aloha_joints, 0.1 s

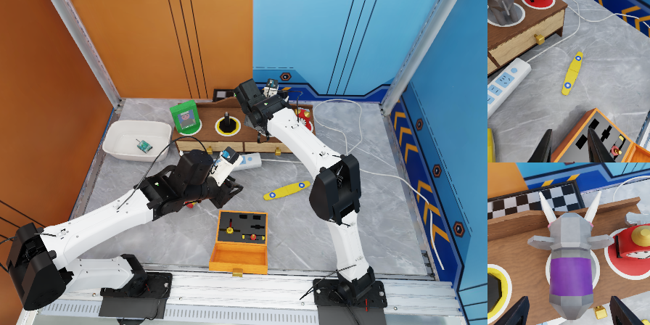R joints 35 126 124 -58 31 42, 484 -66 201, 65 -17 -74, -26 -97 0, 74. L joints -47 70 52 -21 7 -5, 240 24 199, 44 -64 -63, -74 -65 14, 34. Camera -134 -26 905, 54 4 -84, 4 -100 -2
[-0.812, 1.219, 0.903, -0.358, 0.126, -0.081, 0.36, 0.610, 2.199, 2.165, -1.004, 0.541, 0.729, 0.79]

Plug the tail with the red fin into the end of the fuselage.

[-0.874, 1.311, 1.047, -0.632, -0.001, -0.300, 0.36, 0.627, 2.178, 2.184, -1.095, 0.518, 0.753, 0.79]
